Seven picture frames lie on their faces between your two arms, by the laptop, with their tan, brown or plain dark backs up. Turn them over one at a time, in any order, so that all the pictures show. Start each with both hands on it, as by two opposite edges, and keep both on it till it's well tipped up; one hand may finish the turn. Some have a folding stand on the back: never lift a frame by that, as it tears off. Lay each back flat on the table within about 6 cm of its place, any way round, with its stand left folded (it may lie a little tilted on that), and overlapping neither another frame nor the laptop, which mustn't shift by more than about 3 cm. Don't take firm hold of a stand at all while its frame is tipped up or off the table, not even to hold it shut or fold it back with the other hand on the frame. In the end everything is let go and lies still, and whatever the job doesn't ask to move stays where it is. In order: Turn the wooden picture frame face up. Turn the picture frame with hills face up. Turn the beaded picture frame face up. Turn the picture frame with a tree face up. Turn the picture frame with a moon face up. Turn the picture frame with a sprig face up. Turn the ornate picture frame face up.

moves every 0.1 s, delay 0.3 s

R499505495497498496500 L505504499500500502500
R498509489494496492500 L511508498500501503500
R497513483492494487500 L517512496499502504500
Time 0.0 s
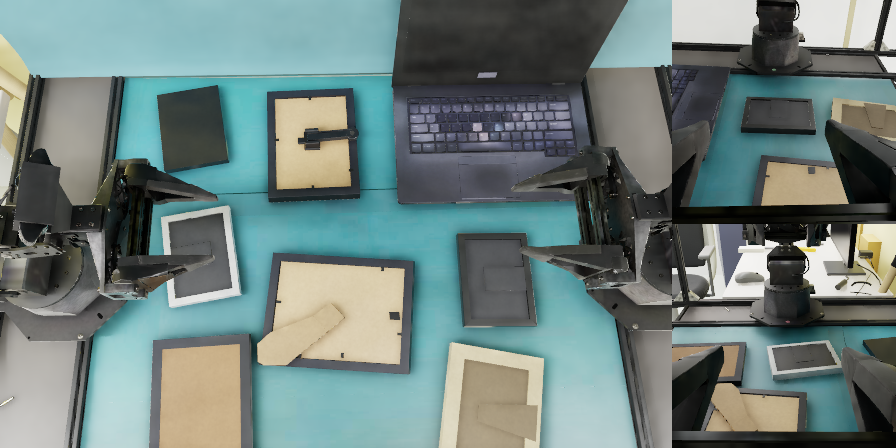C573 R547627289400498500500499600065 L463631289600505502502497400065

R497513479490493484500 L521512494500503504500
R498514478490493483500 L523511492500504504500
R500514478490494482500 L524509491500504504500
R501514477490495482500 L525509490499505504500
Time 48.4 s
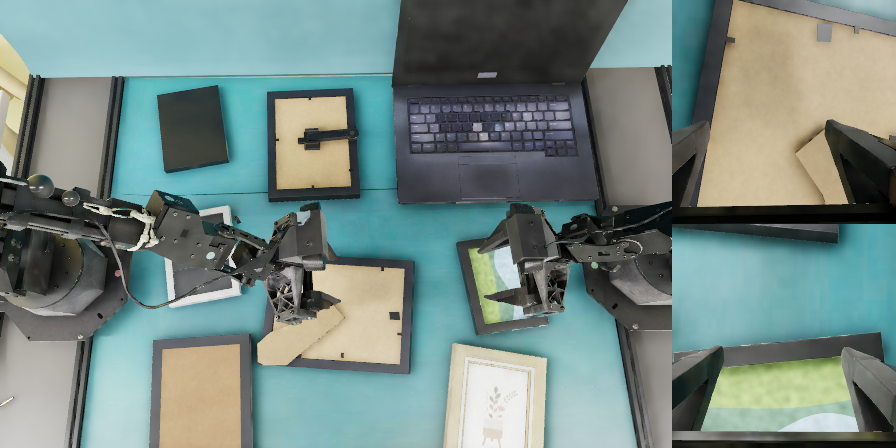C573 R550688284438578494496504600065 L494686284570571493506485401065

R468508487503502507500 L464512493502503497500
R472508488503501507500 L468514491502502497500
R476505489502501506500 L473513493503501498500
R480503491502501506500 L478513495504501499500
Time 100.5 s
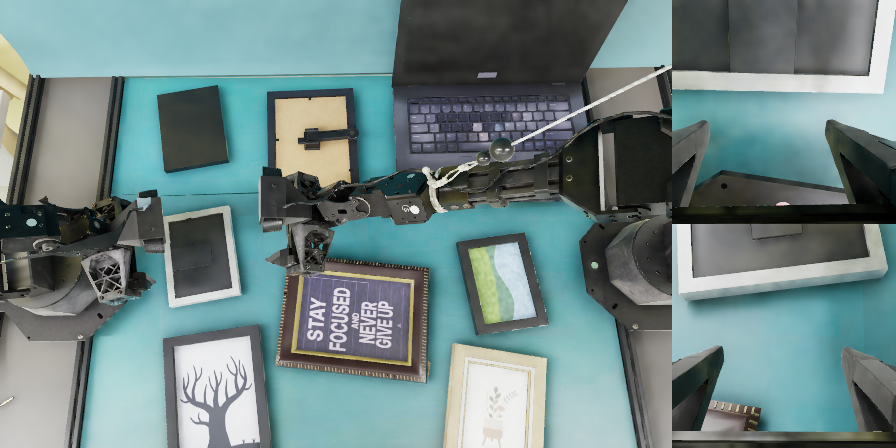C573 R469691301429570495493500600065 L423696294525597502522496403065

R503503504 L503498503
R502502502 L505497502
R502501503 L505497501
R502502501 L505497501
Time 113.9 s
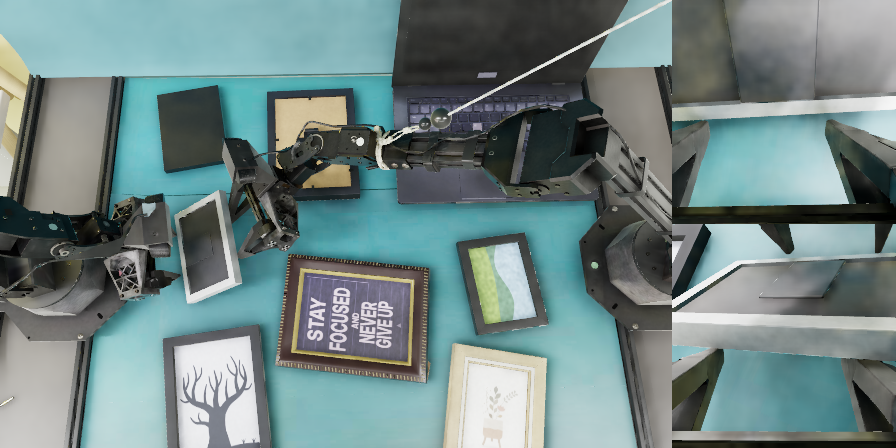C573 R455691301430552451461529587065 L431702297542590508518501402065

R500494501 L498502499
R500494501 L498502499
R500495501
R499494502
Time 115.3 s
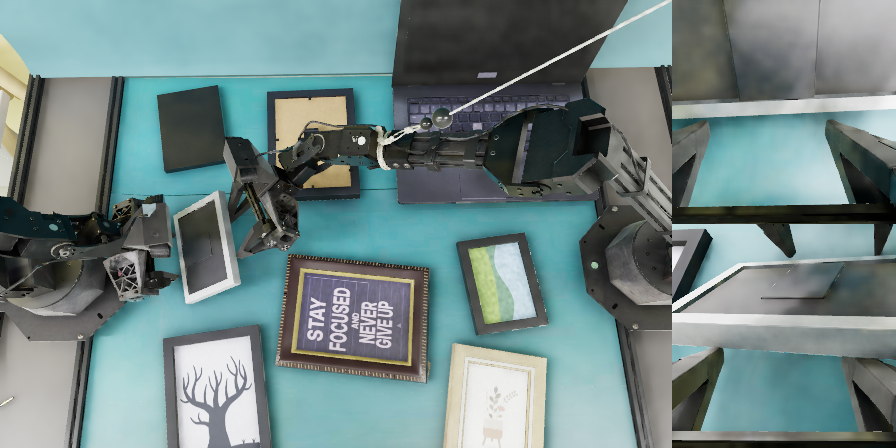C573 R455690301429551451461529587065 L430702297541591508519500402065

R496497501501501503500
R493493501503503505500
R491492500505507506500 L502498500501500499500
R490491497506509506500 L503497501501500498500
R493494493505509505500 L509494501503500494500
R495495491505507505500 L513491502503499490500
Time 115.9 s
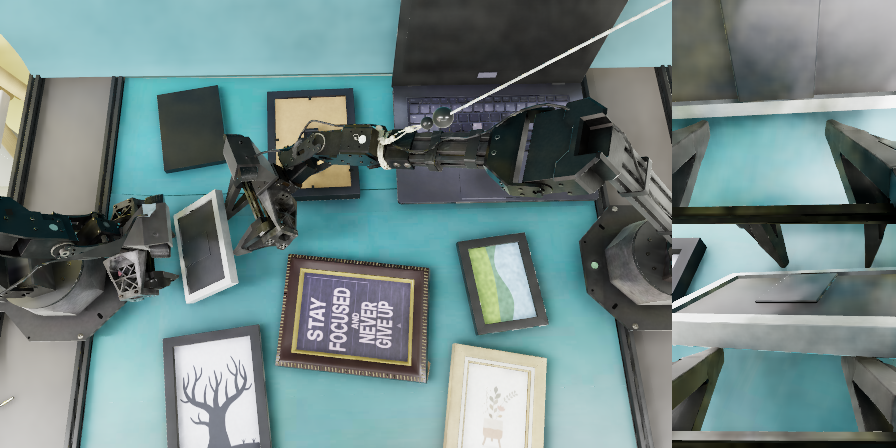C573 R454689303426549455462525589065 L430702297541591508519500402065

R499497493504507504500 L517488502504500487500
R502498495505507504500 L519487503504499486500
R508499496505507504500 L524488504503499482500
R512499495505507503500 L528489504502500480500
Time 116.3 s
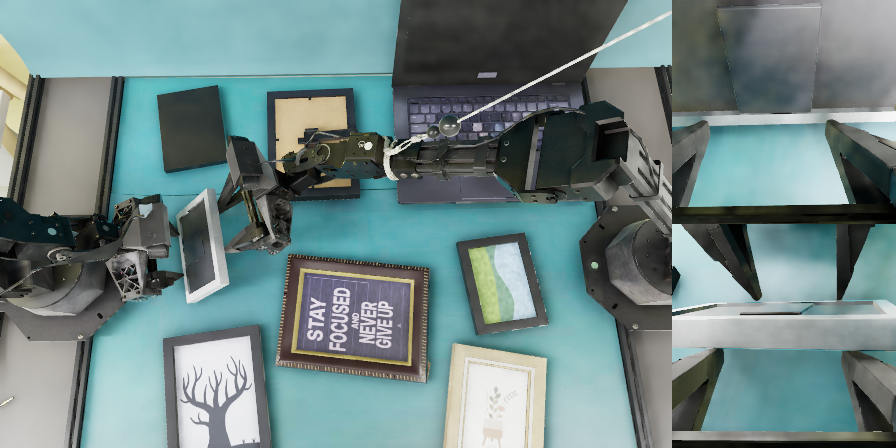C573 R451686303418547467470515594065 L433700298548587511519502402065

R519500497504507502500 L530494503501502480500
R523499497504505501500 L532498504501504482500
R526500497502504500500 L533502505500503488500
R528500497 L533503506499502494500
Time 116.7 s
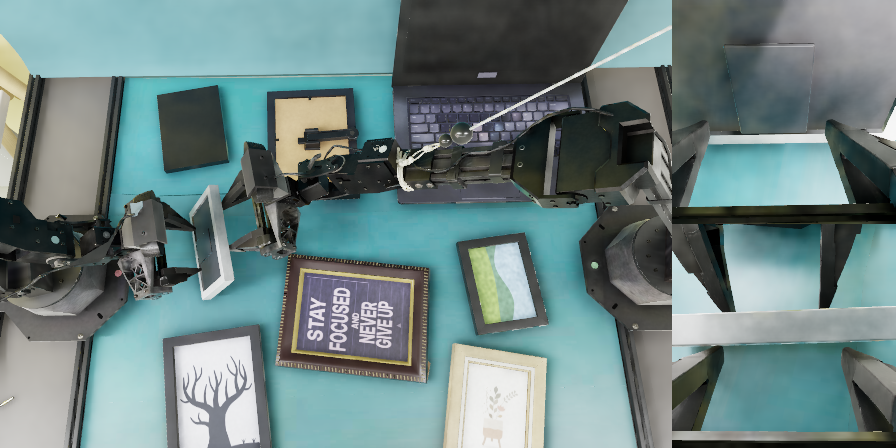C573 R455684304412544480479503598065 L443697299568572514520501402065

R525501497 L531502506499501497500
R521503498499501499500 L527502506
R513505498 L511494503499500496500
R507507498 L497486500500500494500
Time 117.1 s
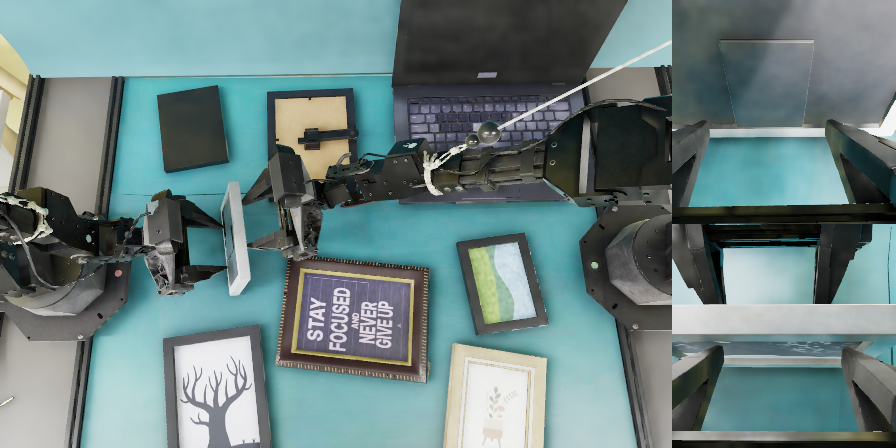C573 R462682304411544484483500598065 L452698300574566512516499401065

R503508498 L485476499501500491500
R502508498 L479471499501499490500
R498508497 L476470498502498491500
R495507497 L475472498503498493500
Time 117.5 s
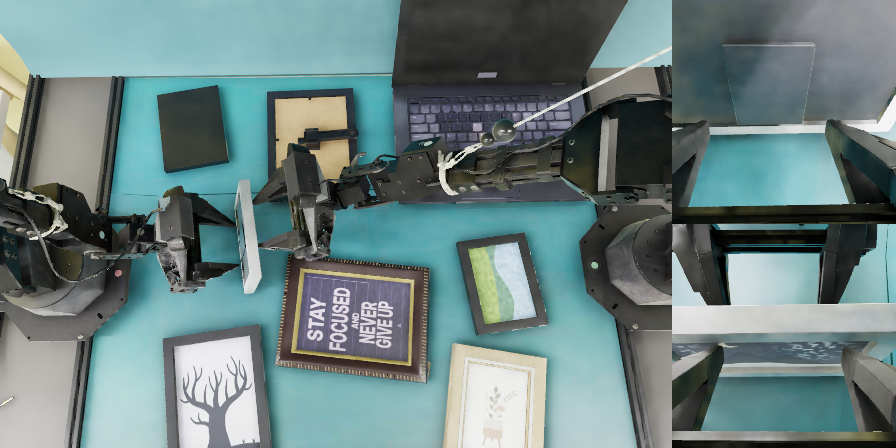C573 R466681304411543485484500599065 L455695300578562510515498401065

R486507496 L484483499502499496500
R479509495 L491494502
R474512493 L497500502500500500500
R472513490500499499500 L498500501
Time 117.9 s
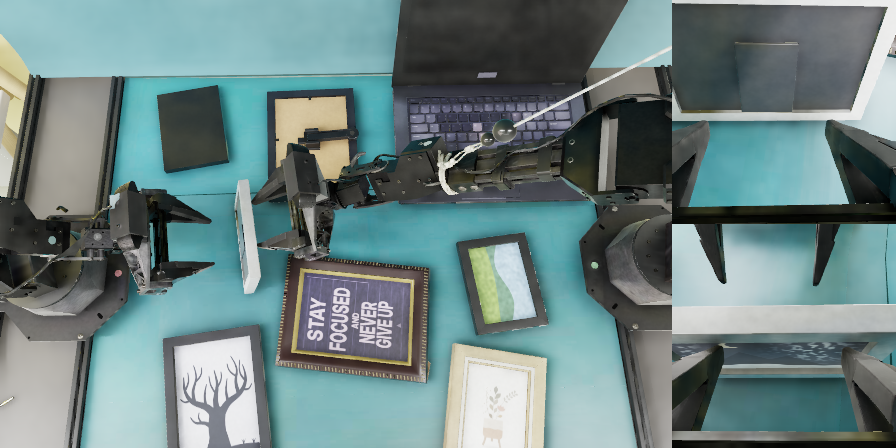C573 R465681304411543485484500599065 L448686299583554512516497401065

R475513488 L499500502
R480512490
R502518494500498494500
R522524498500498491500 L500500502
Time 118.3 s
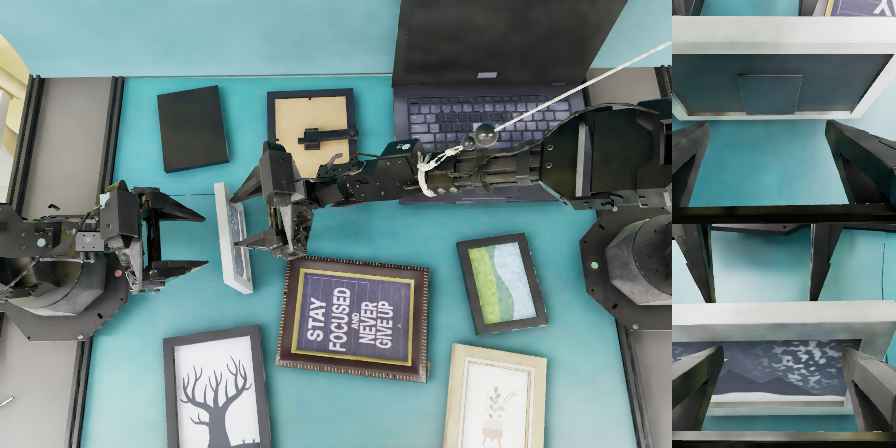C573 R457680304410542486485500599065 L447685299584554512515498401065

R527525500500498490500 L501499501500501499500
R526525502501500489500
R526529504503501487500
R521527502503501489500
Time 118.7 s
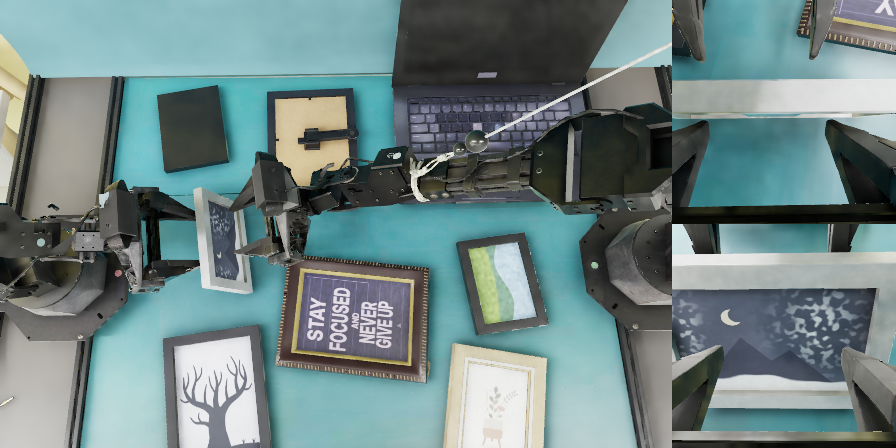C573 R458685302414548485483501599065 L447685299584553512515498401065

R509530500503500490500 L501500499500499500500
R500536498502500490500
R491537497502500492500 L499503497500499502500
R486535494502499493500 L497505499501498504500
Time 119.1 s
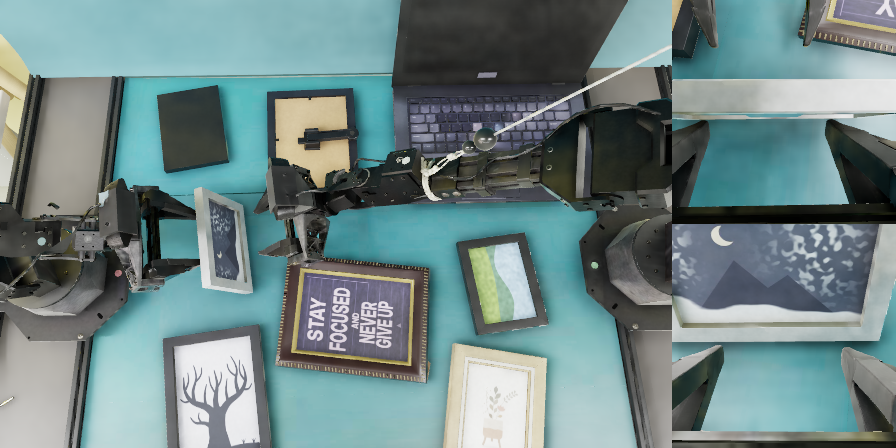C573 R465692304420558487484500599065 L447685300584553513516498401065

R487524492501498495500 L495511499500499509500
R490518493501498496500 L492516498499498514500
R495513495501498497500 L491516502499497517500
R498512495501498497500 L492515500499498517500
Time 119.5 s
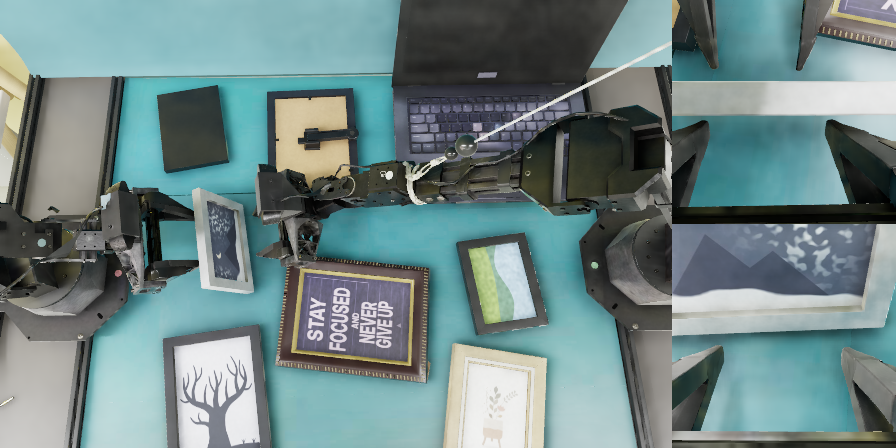C573 R462700304425565489486501599065 L446687299581558513517499401065

R499512495501499497500 L491513499499499517500
R499512495500499497500 L490513496498500518500
R500513495500499497500 L490511496497501518500
R500512495 L490510498498501517500
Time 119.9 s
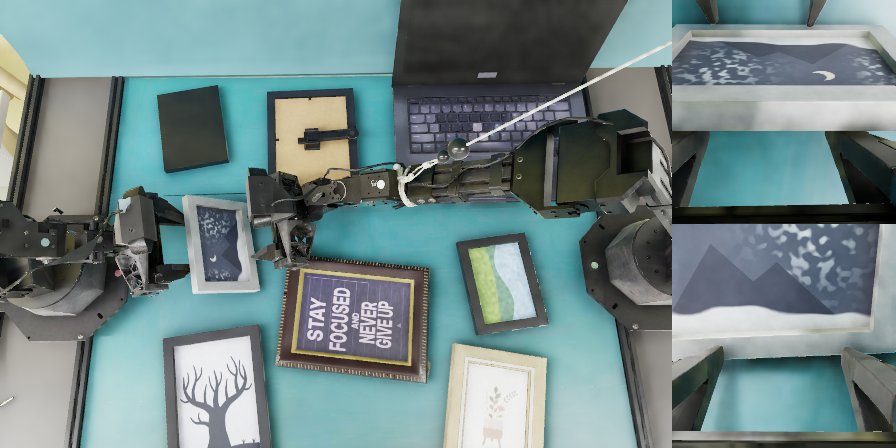C573 R461700304426566488485500599065 L441694300568572515521501402065

R501512496 L490508497496501515500
R501509496500500497500 L491506496495501515500
R500503498 L493507496495499509500
R501503498 L496508497497499503500
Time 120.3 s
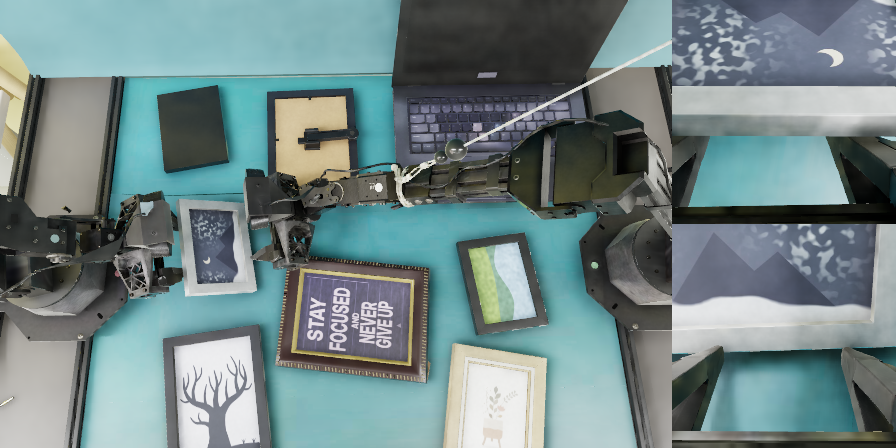C573 R460702304427567488484500599065 L436699299550586513519504402065

R501503498 L499505499
R500503497 L499502499
R499502498500500498500 L496500498
R500503499 L496499498498499499500
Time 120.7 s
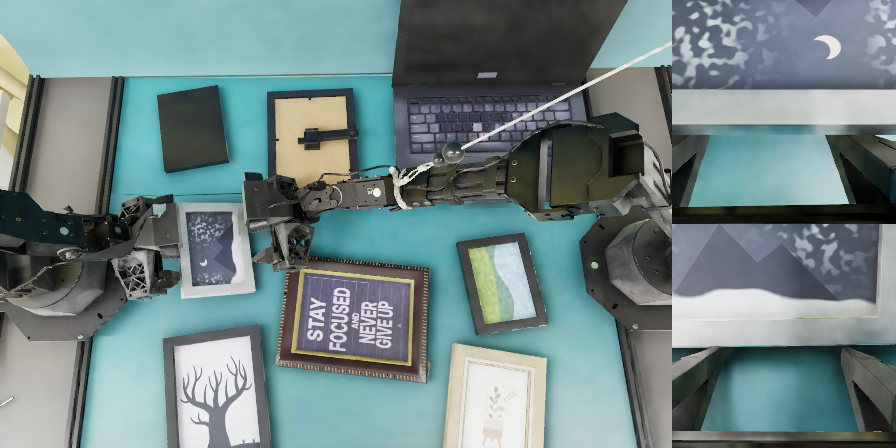C573 R460703304428568489484500599065 L433702298540591509518502402065

R501502499 L496499499
R502502498 L495499499
R501502499 L495499498
R502502498500500498500 L494498497
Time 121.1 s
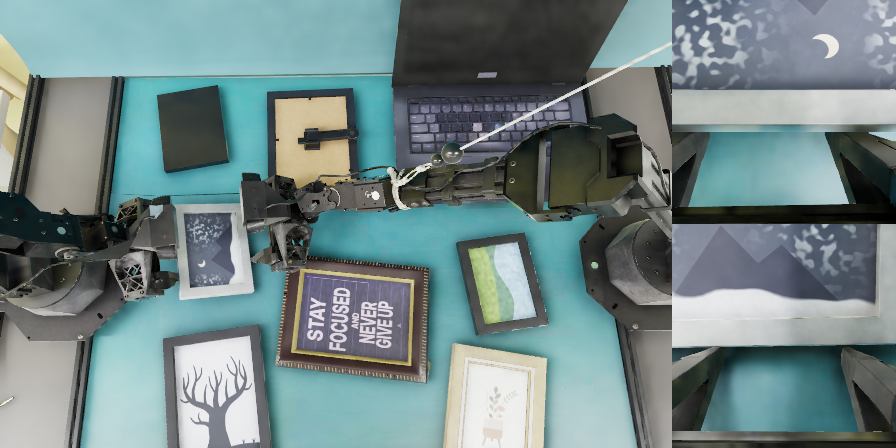C573 R460703304428569489484499599065 L432702298540591509518502402065

R504502499 L494496498
R504502500 L495497498
R504502499 L497499498
R504502499 L498500498
